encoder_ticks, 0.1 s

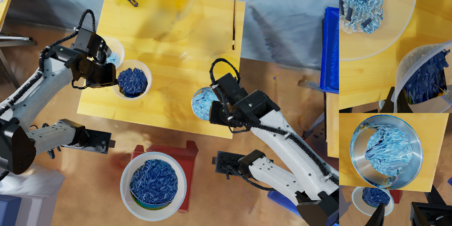R joints 43 70 54 -68 -2 43, 148 -165 114, 6 10 -99, 0 -99 -10, 36. L joints -11 74 47 -54 19 -25, 217 211 83, 9 -35 -93, 19 -92 36, 4. Camera 2 -9 849, 17 1 -98, 16 -99 2
2533,2843,2659,1278,2024,2535,36,1918,2889,2584,1439,2263,1767,4

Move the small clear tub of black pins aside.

2533,2843,2659,1278,2024,2535,37,1989,2827,2518,1385,2278,1872,0
